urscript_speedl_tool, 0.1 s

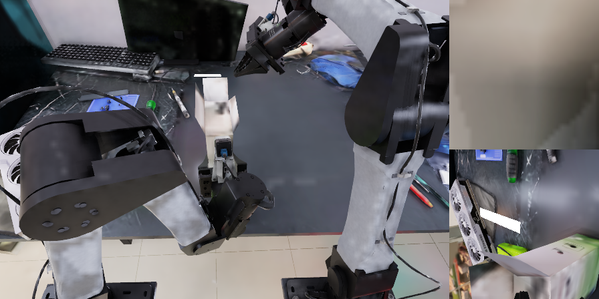R 34 316 493, -70 70 9, 71 70 7, 0. L -5 471 367, -11 16 98, 99 0 11, 58. Camera 554, 1 77 64, 100 -1 0

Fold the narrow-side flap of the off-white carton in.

speedl(in_tool([0.096, -0.008, 0.096, 0.00, -0.02, -0.05]), a=5) # right
rq_move(255) # right
speedl(in_tool([0.000, 0.000, 0.000, 0.00, 0.00, 0.00]), a=5) # left
rq_move(124) # left
